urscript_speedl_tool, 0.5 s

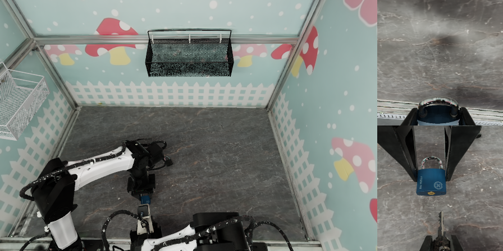R -141 811 197, -10 59 80, 99 -1 14, 18. L -166 816 287, 4 95 -30, 99 1 16, 37. Camera 893, 1 78 62, 100 -1 0

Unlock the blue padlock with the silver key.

speedl(in_tool([-0.001, 0.001, 0.000, 0.00, 0.00, 0.00]), a=5) # right
rq_move(222) # right
speedl(in_tool([0.000, -0.002, 0.001, 0.00, 0.00, -0.01]), a=5) # left
rq_move(168) # left
